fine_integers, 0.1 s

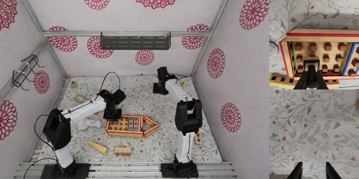R 472 -221 127, 39 10 -91, -9 -99 -14, 43. L 264 68 104, 3 -5 -100, -5 -100 4, 17. Camera -130 -65 890, 63 1 -77, 0 -100 -1
47167,-22077,12695,-29523,1835,-5997,4262,26441,6843,10442,30950,-779,449,1731

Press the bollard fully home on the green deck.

50728,-25444,12754,-29393,1920,-8118,4216,26440,6556,10440,30840,-888,396,0
